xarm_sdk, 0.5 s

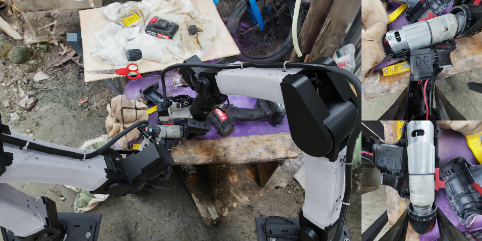R 296 -17 42, -3 32 -95, 100 5 -1, 45. L 198 85 23, 60 -15 -78, -28 -96 -3, 43. Camera -117 -5 703, 56 1 -83, 2 -100 0
right.set_servo_cartesian([296.2, -17.5, 41.8, -179.4, -18.5, 92.5])
right.set_gripper_position(420)
left.set_servo_cartesian([198.3, 85.5, 23.2, -177.9, -38.5, -17.3])
left.set_gripper_position(397)

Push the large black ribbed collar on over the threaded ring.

right.set_servo_cartesian([294.9, -14.2, 35.2, -178.7, -20.6, 92.3])
right.set_gripper_position(0)
left.set_servo_cartesian([198.4, 85.6, 23.2, -178.3, -38.5, -16.6])
left.set_gripper_position(0)
